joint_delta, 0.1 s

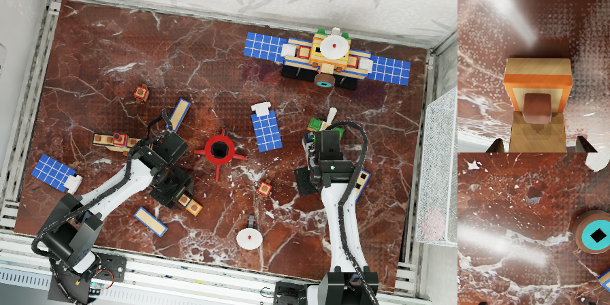R joints 9 95 75 -66 0 -13, 306 -255 117, 7 2 -100, 37 -93 1, 64. L joints -32 105 63 -52 30 -92, 211 75 42, -30 -41 -86, 87 -49 -7, 46. Camera 126 -62 1361, 17 3 -98, 15 -99 0

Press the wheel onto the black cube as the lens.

R422597562507502343510 L532476546415504541501
